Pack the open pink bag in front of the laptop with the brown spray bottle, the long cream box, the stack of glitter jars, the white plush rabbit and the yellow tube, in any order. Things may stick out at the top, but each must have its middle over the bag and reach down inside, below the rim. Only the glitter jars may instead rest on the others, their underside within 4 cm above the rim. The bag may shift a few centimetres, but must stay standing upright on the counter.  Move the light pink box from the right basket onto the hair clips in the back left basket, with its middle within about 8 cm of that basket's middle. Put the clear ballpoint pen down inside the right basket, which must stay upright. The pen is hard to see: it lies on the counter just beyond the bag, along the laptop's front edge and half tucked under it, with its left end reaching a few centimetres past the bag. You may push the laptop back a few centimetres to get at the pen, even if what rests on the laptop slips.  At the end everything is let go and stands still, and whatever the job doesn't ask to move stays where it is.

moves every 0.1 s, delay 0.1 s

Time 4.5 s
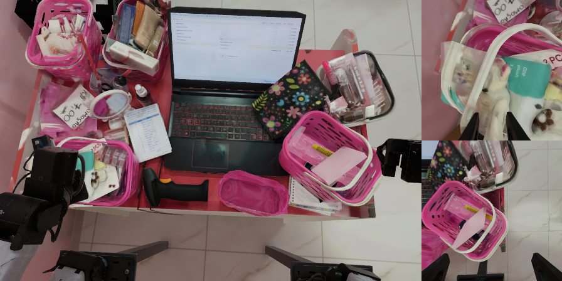C574 R590643281503591542600500492095 L411673273465586536591523534032

L504502505501502497500
L504501504501502497500
L504501504500502498500
L504501504500502498500
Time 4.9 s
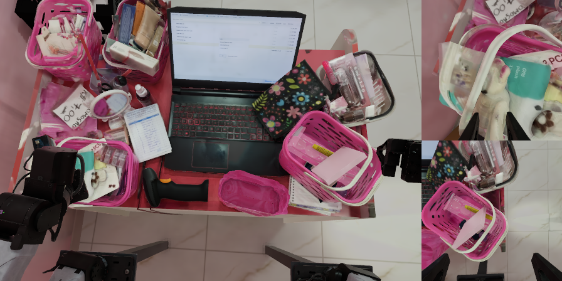C574 R590643281503591542600500492095 L411673274466587536592523533032

L503501503
L502501502
L501501501
hold
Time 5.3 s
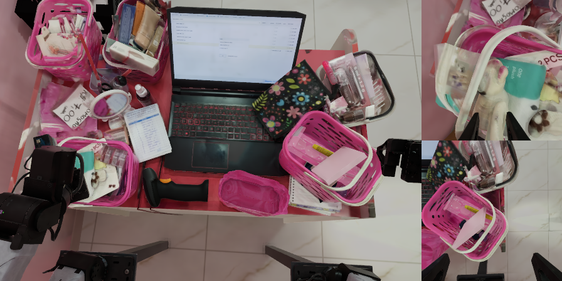C574 R590643281503591542600500492095 L411673274468587537592521532032

hold
hold
L500500500500500500495
L500500500500500500495
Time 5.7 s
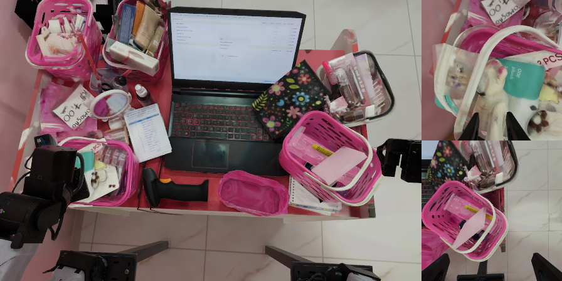C574 R590643281503591542600500492095 L412674274468587537593521532032

L500500500500500500490
L500500500500500500490
L500500500500500500490
L500500500500500500490
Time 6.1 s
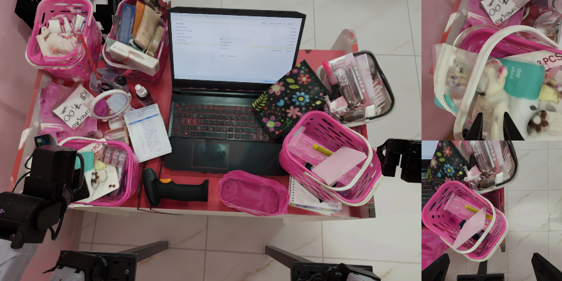C574 R590643281503591542600500492095 L412674274468587537593521531024

L500500500500500500495
L500500500500500500495
L500500500500500500495
L500500500500500500505
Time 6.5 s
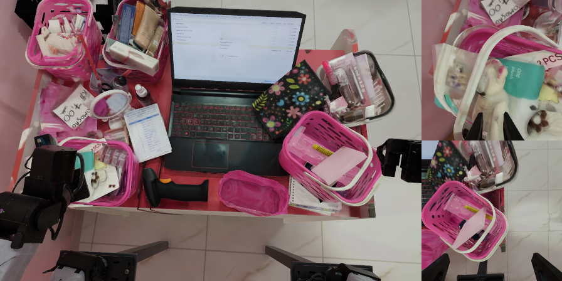C574 R590643281503591542600500492095 L412674274468587537593521531024

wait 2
L509498499
L519496499
L527491498
L531487497
L525471496501496499500
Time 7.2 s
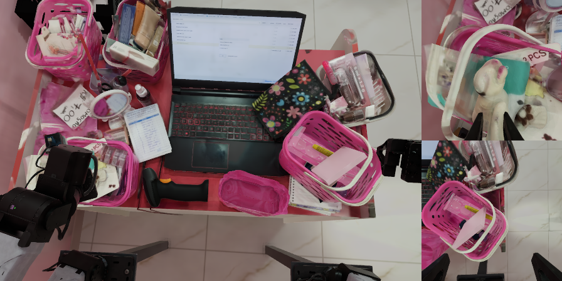C574 R590643281503591542600500492095 L418673275469587538593522528024

L517455495501495500500
L515447495504499501500
L517449493505505502500
L521470489500512504500
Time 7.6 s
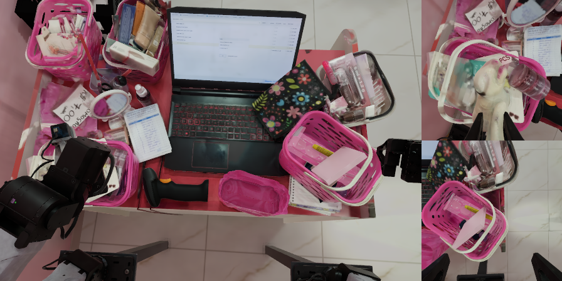C574 R590643281503591542600500492095 L427662277472587540594517528024

L523485490496517506500
L525495493494520507500
L527496495494523506500
L530494496494525505500
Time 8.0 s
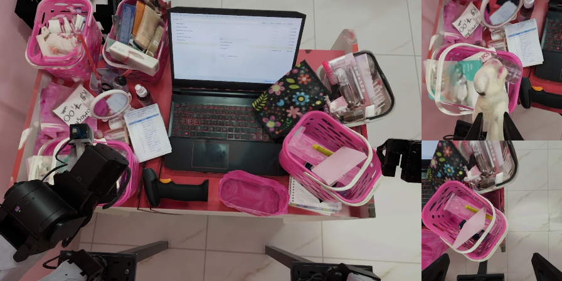C574 R590643281503591542600500492095 L436656275478587544597519512024

L533494496493526504500
L534495496492527503500
L535496495492528503500
L535496494493528503500
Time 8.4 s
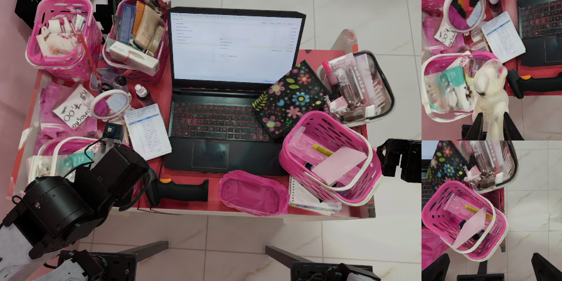C574 R590643281503591542600500492095 L447655275486590542596523483024

L537495494493529503500
L537495495494529502500
L537495495494529502500
L538496494494529502500
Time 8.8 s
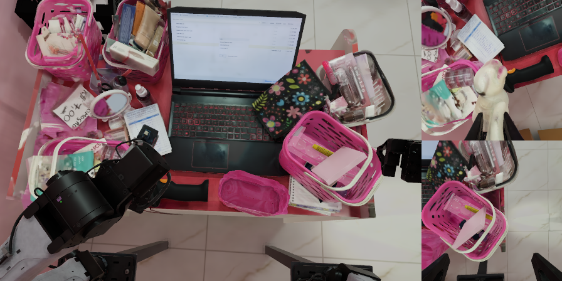C574 R590643281503591542600500492095 L458655274494592538587523456024

L540496495494529502500
L542498494494529502500
L542499494494529502500
L543500492493529502500
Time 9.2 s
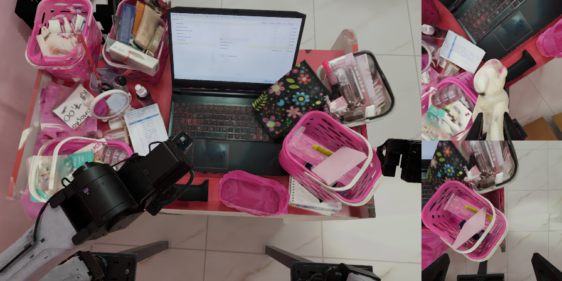C574 R590643281503591542600500492095 L470656273502595532571522433024

L543500492493529502500
L543500491493530501500
L542501490494530501500
L542501489495530500500
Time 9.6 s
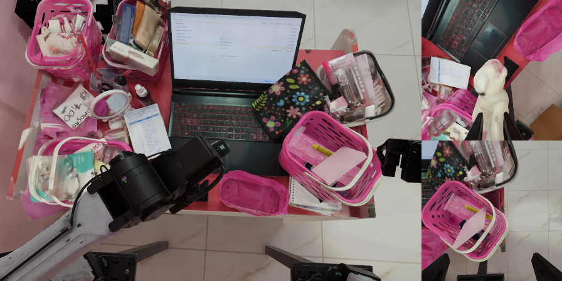C574 R590643281503591542600500492095 L483657273508597525550518415024

L543501489495531500500
L544502489496531499500
L544502489496531499500
L543502488497531498500
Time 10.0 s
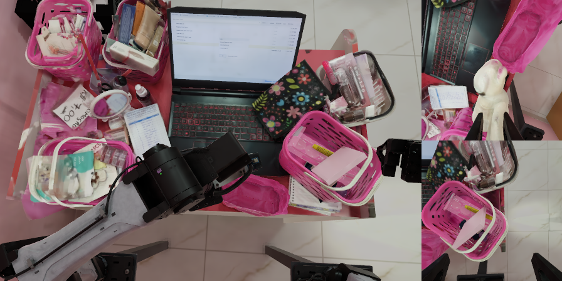C574 R590643281503591542600500492095 L494658272513597519527515405023

L544501488497531497500
L542502488498530497500
L538503488498527497500
L530503488498523498500
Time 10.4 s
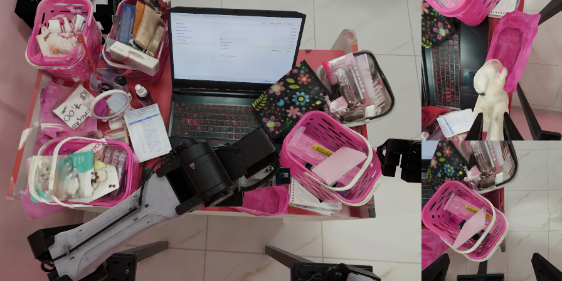C574 R590643281503591542600500492095 L509659271521597512497513401023

L520508488497517500500
L512511489497512501500
L507513489496508503500
L507513490496506503500
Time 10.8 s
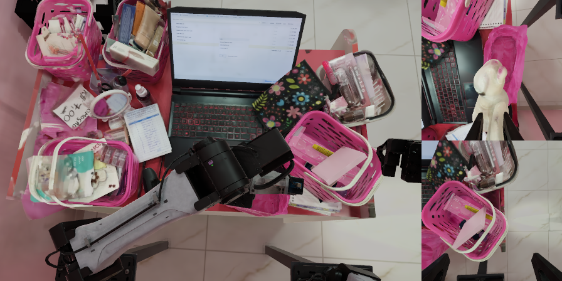C574 R590643281503591542600500492095 L515662270523597508483512402023

L507515491496505503500
L507513491496505503500
L506511491496504502500
L507511490496504502500
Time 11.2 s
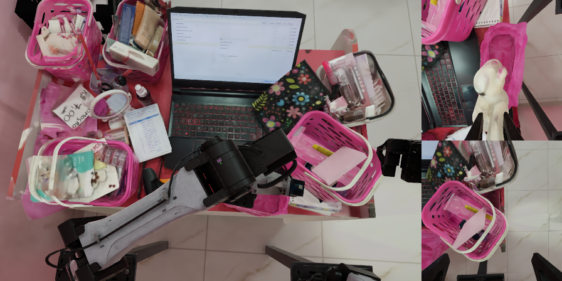C574 R590643281503591542600500492095 L516665270520598506480510403023

L506509490497504502500
L506507491497504501500
L505505491497503501500
L504504492498502501500
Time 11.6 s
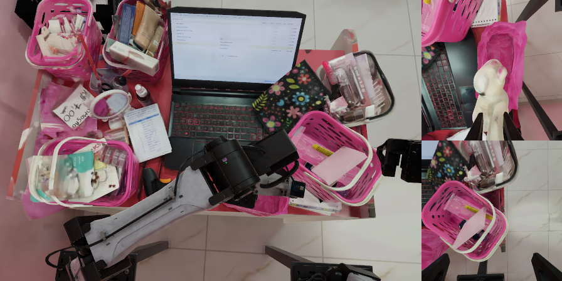C574 R590643281503591542600500492095 L516667270518598505478509403023

L504503492498502500500
L504503492498502500500
L504502493
L503502495
L501502497
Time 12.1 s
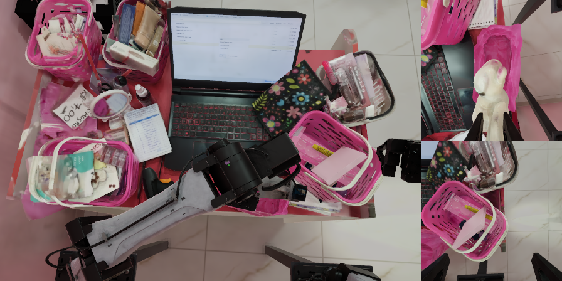C574 R590643281503591542600500492095 L517668269519598503477508403023

hold
L500498500
L499498500
L499498500
L499498500
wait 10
L500498500
L500498500
L500505501499500502500
L500512501498500504500
L501520501497500506500
L502528502496500507500
L501539502495500509500
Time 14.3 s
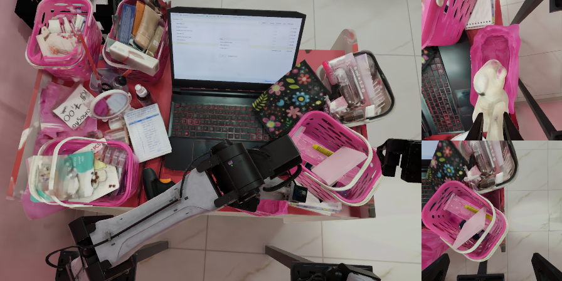C574 R590643281503591542600500492095 L517669268517598502476506403023

L501547502495500511500
L500552501496500509500
L502552502497500506500
L502539503498500504500
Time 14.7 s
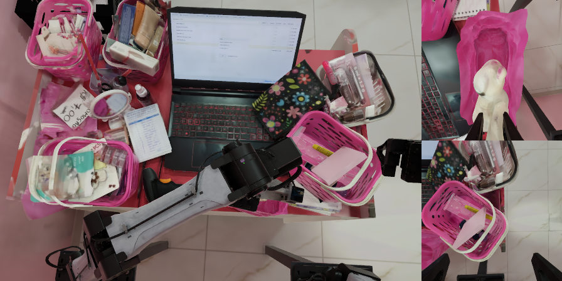C574 R590643281503591542600500492095 L516680267509600498476500403023

L506530505
L508526506
L504531504
L503523503
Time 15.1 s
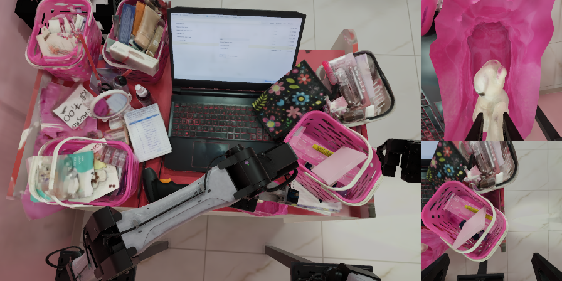C574 R590643281503591542600500492095 L516689267507600496476498403023

L504518504
L504516503
L502518502
L501517502
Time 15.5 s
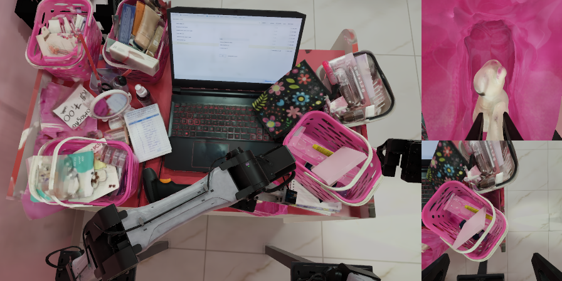C574 R590643281503591542600500492095 L516693267507600497476499403023

L502515503
L502515502
L501515502
L500513501
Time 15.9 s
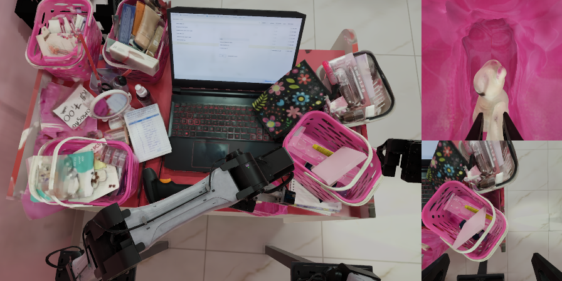C574 R590643281503591542600500492095 L517696267508600497476499403023

L500510502
L501507501
L500506501
L500506501
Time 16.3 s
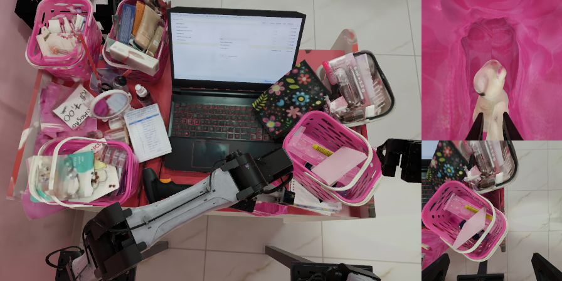C574 R590643281503591542600500492095 L517698268508600497476499403023

L500506501
L500506501
L500506501
L500506500
L500506500
L500505500
L500502501
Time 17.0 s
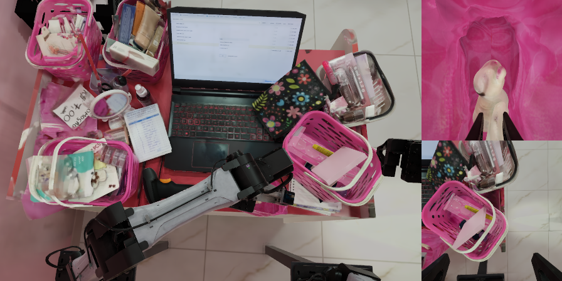C574 R590643281503591542600500492095 L517699267507600497475498403023

hold
hold
hold
L501499500500500500514
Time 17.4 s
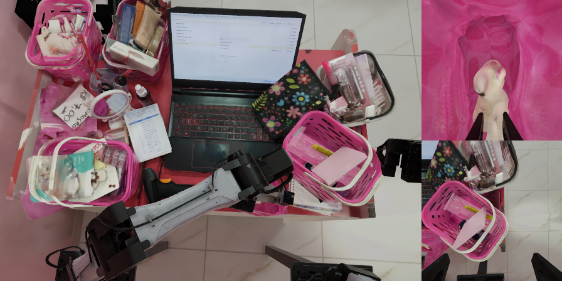C574 R590643281503591542600500492095 L516700267507600496475498403023

L501499500500500500506
hold
hold
hold
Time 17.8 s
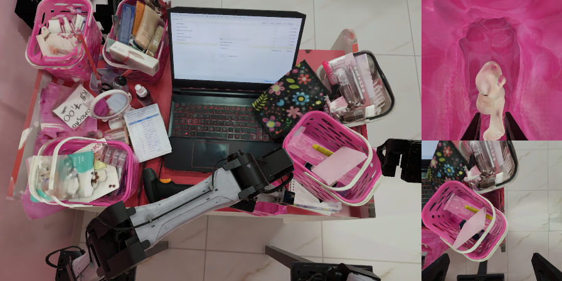C574 R590643281503591542600500492095 L517699268507600497475498403029

hold
L500500500
hold
hold
hold
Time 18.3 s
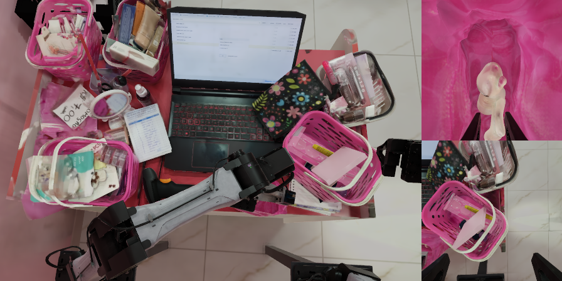C574 R590643281503591542600500492095 L517699268507600497475498403029

hold
hold
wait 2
L500488500
L500476500
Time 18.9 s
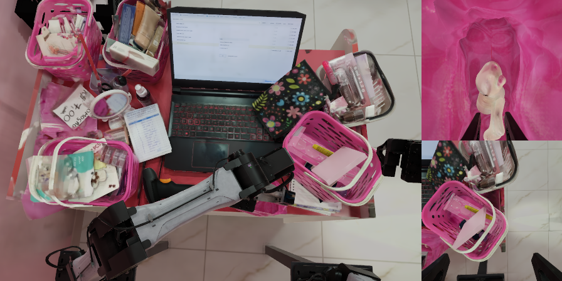C574 R590643281503591542600500492095 L517699268506600496475498403029

L501465500
L499462499
L495463497499500501500
L492465496
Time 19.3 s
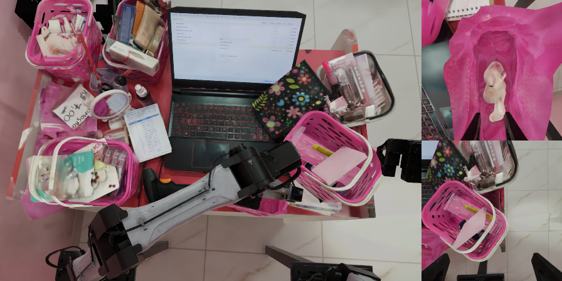C574 R590643281503591542600500492095 L519687269510599498475501403029

L489463496500499500500
L489460496502498496500
L487459496503497494500
L477458501505490492500
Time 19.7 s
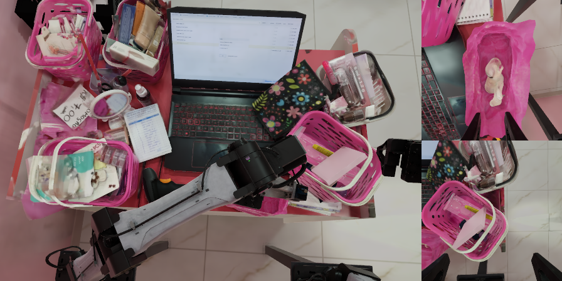C574 R590643281503591542600500492095 L519678269511599499475501403029

L467456506507482491500
L459463510508477491500
L460470516510474490500
L465477517511473488500
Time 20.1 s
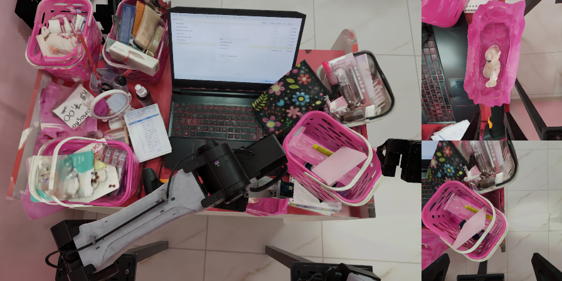C574 R590643281503591542600500492095 L510670268514599502485504401029

L469481518512474486500
R496506498500507503489 L471480518514474484500
R491512497499514506489 L472477520515474483500
R488517495499520509484 L473476521516474482504
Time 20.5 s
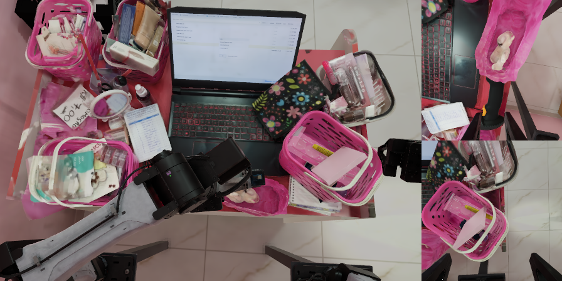C574 R590644280503591541599502489087 L496666270520597514511512401029

R487515495500524510489 L473476521516474482500
R490513496502526509483 L471478521515474482500
R490513497502527509488 L471478521515474483500
R490514497502528509483 L470478521515474483500
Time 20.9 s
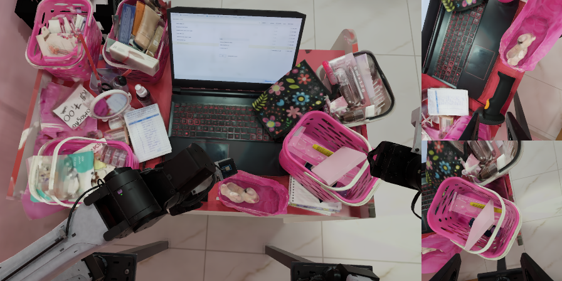C574 R584650278501593537595511471066 L486663273526592530534520408032

R491514498502528509489 L469478520515474483500
R491514498502529509484 L468478520515473483500
R491514498502529509489 L467478520516473483500
R491514498502528509483 L468478520516474483505
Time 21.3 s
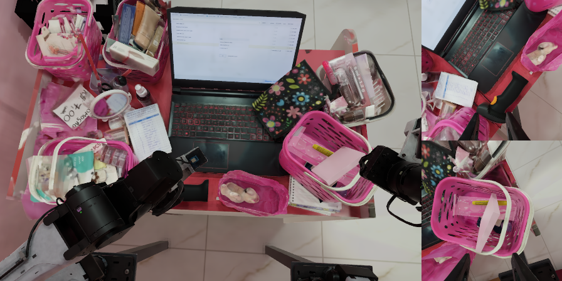C574 R580656276501594535584518449046 L476659276528585545556524421032

R493513498502527508488 L470480519515476484505
R496509499502522506494 L476481517513480487500
R499510503503517504495 L482482515511483488500
R501510505503512502500 L485485513510486490500
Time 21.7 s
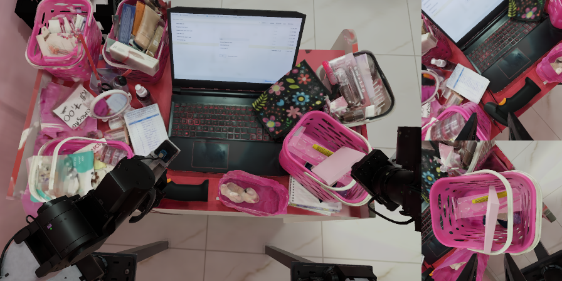C574 R576661274501594534569524432031 L468656279526577558572524435036

R502511506503508501500 L486487512509487491500
R502509506503506500500 L487487510509489492500
R502507507503505499500 L488487510508490492500
R502506506503504499500 L489488509508490493500
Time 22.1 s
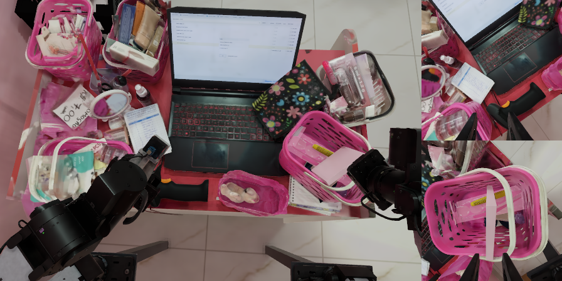C574 R576665275501594534563526427028 L465655281525574563578523442036

R502506506502503499500 L489488509508490493500
R502507505502503499500 L489488509508491493500
R502506504502503499500 L490489508508492493500
R502504503502502498500 L492489507507493494500
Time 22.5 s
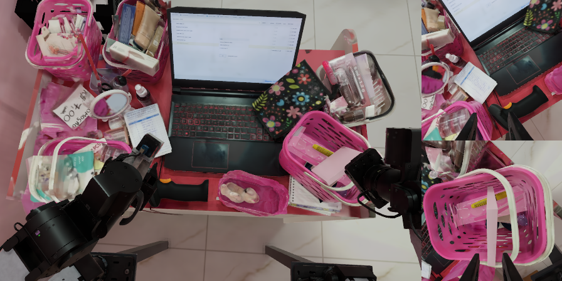C574 R576667276501594534561527426028 L463655281523572565582522447036

R502501502 L495489507507495495500
R503499502 L496490507506495495500
R503499501 L496490506506496495500
R503499501 L496490506506496495500
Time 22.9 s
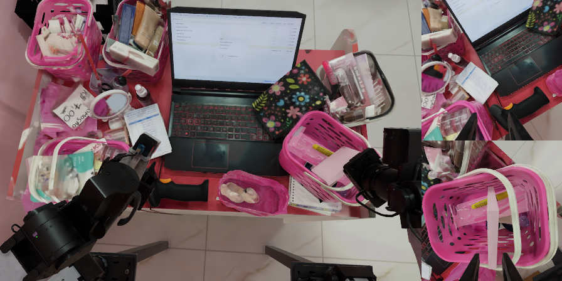C574 R576668277501594535561527425028 L462654282523571566583522448036

R503500500 L496491505505496496500
R502499500 L498494504504497497500
L499497503
hold
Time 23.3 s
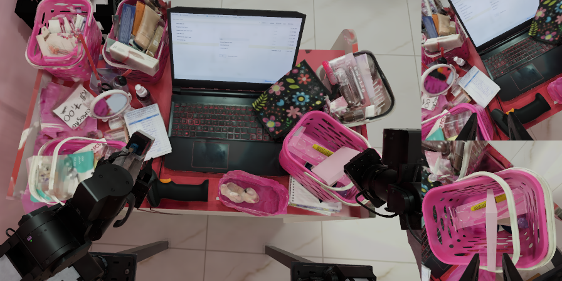C574 R576668277503593536560527425028 L461652283523567571585521452036

hold
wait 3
R501503502
R503506504
R503511506501499501500
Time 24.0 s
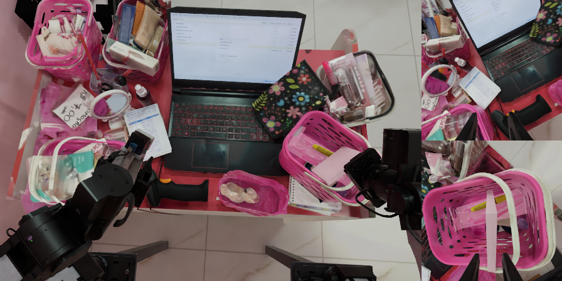C574 R576668277503593536560527425028 L461652283523566571586521453036

R504514508
R503516509
R501514510
R500513510
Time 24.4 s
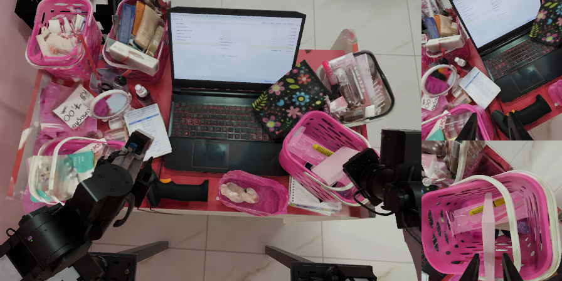C574 R577672278504593537560527425028 L461652283523566571586521453036

R499510508
R499509507
R499510506
R499512505
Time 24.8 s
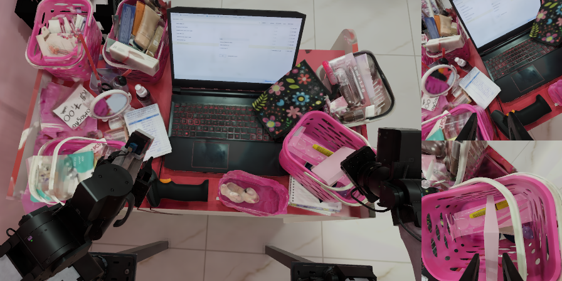C574 R578674280504593538560528425028 L461652283523566571586521453036

R499513505
R500511505
R499508504
R499505503
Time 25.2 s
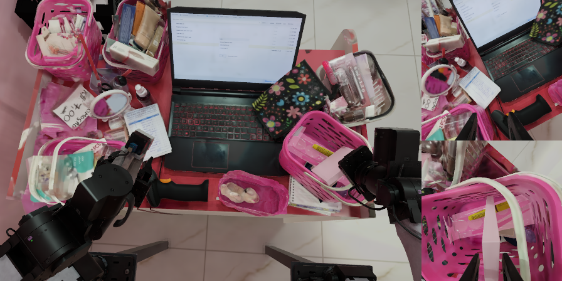C574 R578677281504593538560528425028 L461652283523566571586521453036

R499504502
R499504502
R499504501
R500504501
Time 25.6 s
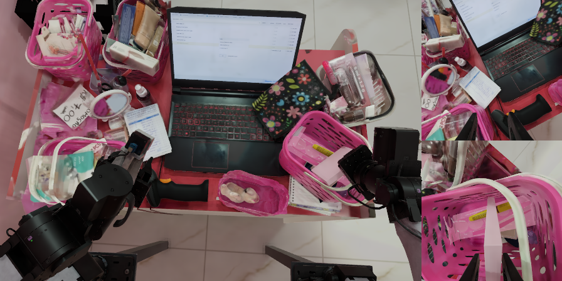C574 R578677282503593538560528426028 L461652283523567571586521453036

R500502500
hold
hold
R500501500500500500495
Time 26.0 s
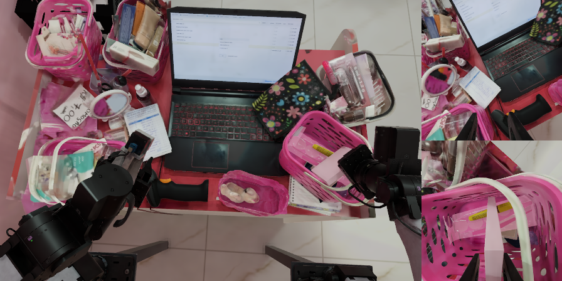C574 R577678282502593537561529426028 L461652283523567571586521453036

R500501500500500500495
R500500500500500500490
R500500500500500500490
R500500500500500500490
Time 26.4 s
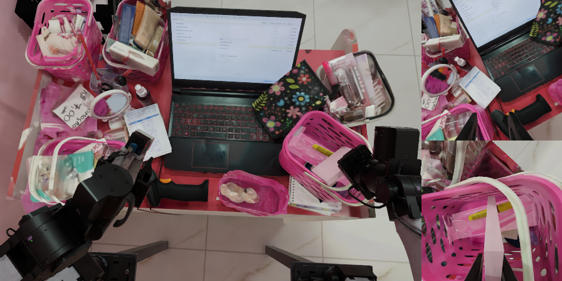C574 R577678282502593537561528426020 L461652283523567571586521453036

R500500500500500500493
R500500500500500500494
R501500500500500500495
R501500500500500500495
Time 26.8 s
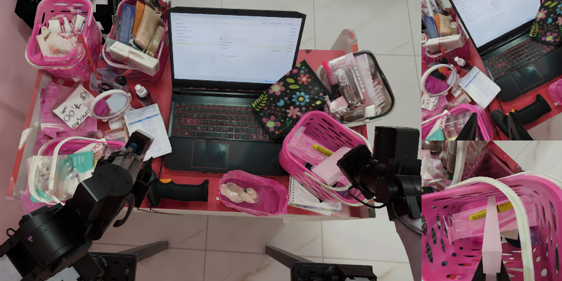C574 R577678282502593537561529426009 L461652283523567571586521453037

R500500500500500500495
R500500500500500500495
R500500500500500500495
R500500500500500500495
R500500500500500500505
hold
